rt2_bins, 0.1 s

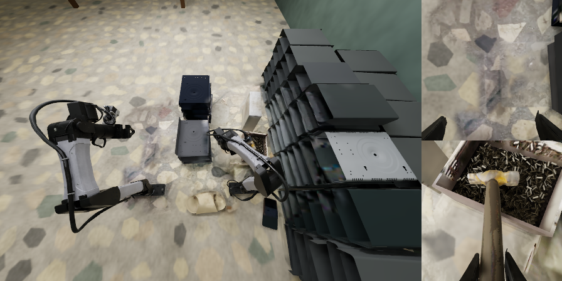R 248 -275 133, 24 -56 -79, -96 -28 -8, 24. L 273 358 309, 46 1 -89, 0 -100 -1, 92. Camera -25 -86 853, 41 -1 -91, -2 -100 1

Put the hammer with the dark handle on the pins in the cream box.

0 128 128 126 128 128 128 255 128 128 128 128 128 128 0
